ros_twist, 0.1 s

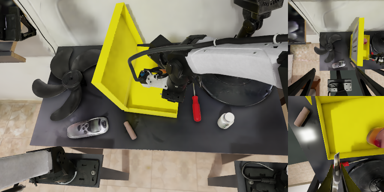R 254 -10 119, 3 14 -99, 98 -22 0, 16. L 273 346 423, 50 -2 -86, -2 -100 1, 92. Camera -13 -2 715, 40 13 -91, 6 -99 -12

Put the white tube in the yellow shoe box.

right_twist: {linear: {x: 0.079, y: 0.016, z: -0.015}, angular: {x: 0.01, y: -0.01, z: -0.34}}
right_gripper: {position: 0.012}
left_twist: {linear: {x: 0.000, y: 0.000, z: 0.000}, angular: {x: 0.00, y: 0.00, z: 0.00}}
left_gripper: {position: 0.092}
